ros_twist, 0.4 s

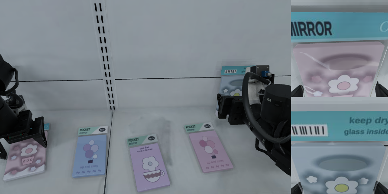R 419 -228 81, 96 1 -27, 1 -100 0, 87. L 310 323 22, -1 -12 -99, 25 -96 11, 90. Camera 0 36 470, 74 -3 -67, -4 -100 0

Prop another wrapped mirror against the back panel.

right_twist: {linear: {x: 0.000, y: 0.000, z: 0.000}, angular: {x: 0.00, y: 0.00, z: 0.00}}
right_gripper: {position: 0.074}
left_twist: {linear: {x: 0.001, y: -0.016, z: -0.011}, angular: {x: 0.18, y: 0.00, z: 0.01}}
left_gripper: {position: 0.090}
